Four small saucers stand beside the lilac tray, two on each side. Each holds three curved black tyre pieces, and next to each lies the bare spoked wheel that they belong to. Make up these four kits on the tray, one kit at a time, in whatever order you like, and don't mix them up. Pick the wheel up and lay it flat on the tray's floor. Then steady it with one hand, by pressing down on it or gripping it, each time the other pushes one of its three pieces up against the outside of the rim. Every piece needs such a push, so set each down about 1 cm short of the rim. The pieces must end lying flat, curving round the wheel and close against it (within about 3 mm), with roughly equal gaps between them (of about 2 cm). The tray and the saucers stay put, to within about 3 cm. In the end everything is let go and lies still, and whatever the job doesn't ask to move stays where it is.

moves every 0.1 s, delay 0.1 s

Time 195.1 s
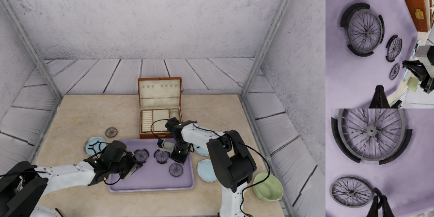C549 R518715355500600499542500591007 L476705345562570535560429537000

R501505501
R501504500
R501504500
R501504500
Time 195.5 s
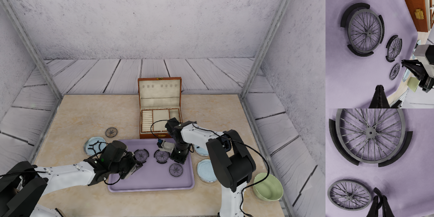C549 R518716355500600500542500591007 L476705345562570535560429537000

R501504500
R501503500
R501502500500500499506
R501502500500500499506
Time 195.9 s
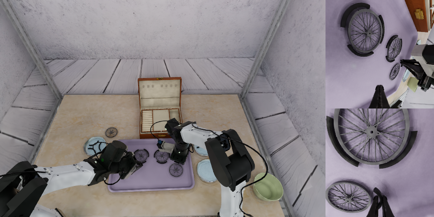C549 R518717355500600499541501591008 L476705345562570535560429537000

R500492503501500500500
R498481505503500501500
R500478503501500500500
R501476501500500499500
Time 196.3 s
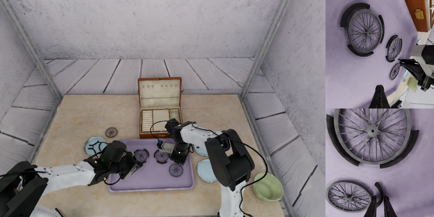C549 R518716355501600498540501592012 L476705345562570535560429537000

R504470503501505500500
R508467504501510500500
R519467513502514500500
R529468521503517501500
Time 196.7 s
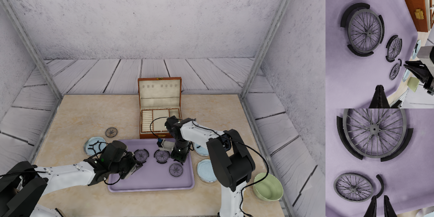C549 R519712355502600497542502591012 L476705345562570535560429537000

R528475518502515500500
R530480518502513500512
R531484519502512500512
R531486521502511500507
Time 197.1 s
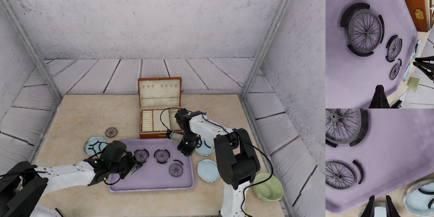C549 R528708361501600497555502584021 L476705345562570535560429537000

R536489524502512500500
R536492524501511500500
R533495520500510500500
R534497520500510500500
